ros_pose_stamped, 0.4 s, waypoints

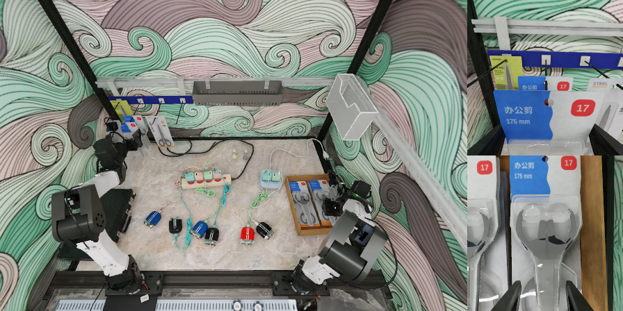R 277 -477 61, 43 -2 -90, 0 -100 2, 46. L 540 404 272, 100 1 0, 1 -100 2, 84. Camera -108 -69 883, 64 1 -77, 0 -100 -1
right_pose: {position: {x: 0.2774, y: -0.4773, z: 0.0611}, orientation: {x: 0.975, y: 0.005, z: 0.221, w: 0.012}}
right_gripper: {position: 0.0458}
left_pose: {position: {x: 0.5402, y: 0.4038, z: 0.2725}, orientation: {x: 0.708, y: 0.011, z: 0.706, w: 0.004}}
left_gripper: {position: 0.0841}

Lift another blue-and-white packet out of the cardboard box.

right_pose: {position: {x: 0.2810, y: -0.4786, z: 0.0649}, orientation: {x: 0.972, y: 0.016, z: 0.235, w: 0.021}}
right_gripper: {position: 0.0460}
left_pose: {position: {x: 0.5470, y: 0.4051, z: 0.2600}, orientation: {x: 0.715, y: 0.012, z: 0.699, w: 0.008}}
left_gripper: {position: 0.0788}
